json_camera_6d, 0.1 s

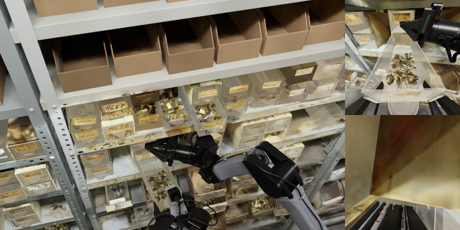R -78 103 1096, -98 -19 0, -12 61 78, 5. L -14 268 1049, -39 -48 79, 91 -30 27, 83. Camera 979, 0 -67 -74
{"right": {"position": [-0.078, 0.103, 1.096], "rotation": [0.151, -0.767, 0.623, -0.123, 0.611, 0.782], "gripper": 0.005}, "left": {"position": [-0.014, 0.268, 1.049], "rotation": [-0.112, -0.825, -0.554, 0.915, -0.303, 0.267], "gripper": 0.083}}

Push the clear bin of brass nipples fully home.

{"right": {"position": [-0.079, 0.112, 1.109], "rotation": [0.150, -0.731, 0.666, -0.085, 0.662, 0.745], "gripper": 0.002}, "left": {"position": [-0.014, 0.273, 1.053], "rotation": [-0.111, -0.836, -0.537, 0.918, -0.293, 0.266], "gripper": 0.081}}
